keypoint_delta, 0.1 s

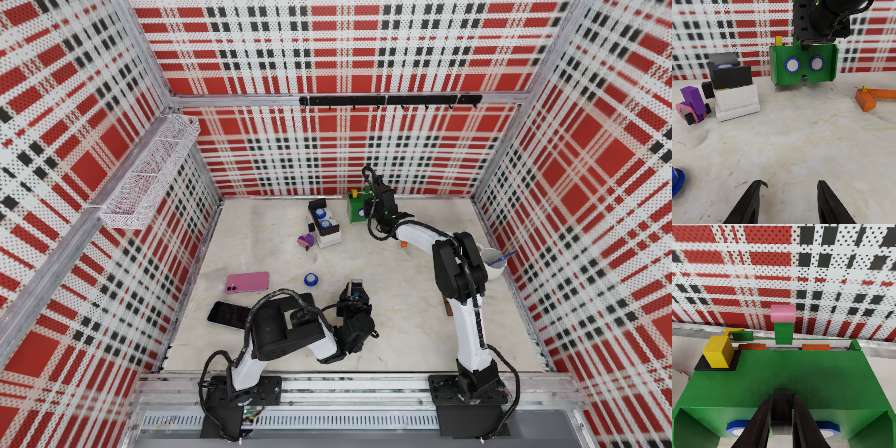R 136 748 722, -11 47 87, 99 0 13, 14. L 56 799 394, 8 14 99, 100 2 -9, 41. Camera 885, 0 77 63, 100 0 0

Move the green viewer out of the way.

R497512495514499503487499499 L500500500505500499496500500
